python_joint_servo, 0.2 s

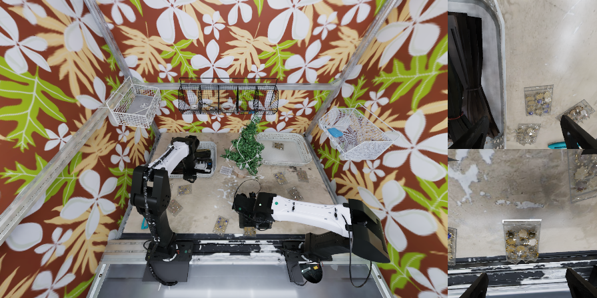R joints 66 90 60 -60 1 67, 102 -66 76, 0 -1 -100, -1 -100 1, 85. L joints -11 110 88 -72 0 73, 339 239 96, -6 2 -100, -99 -8 6, 74. Camera -47 67 800, 63 0 -78, 0 -100 0
right.servo_j([1.157, 1.564, 1.043, -1.053, 0.010, 1.178])
right.gripper.move(0.085)
left.servo_j([-0.188, 1.919, 1.543, -1.253, -0.004, 1.271])
left.gripper.move(0.074)

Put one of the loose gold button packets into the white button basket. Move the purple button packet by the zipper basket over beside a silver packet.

right.gripper.move(0.086)
left.servo_j([-0.149, 1.761, 1.410, -1.224, -0.004, 1.270])
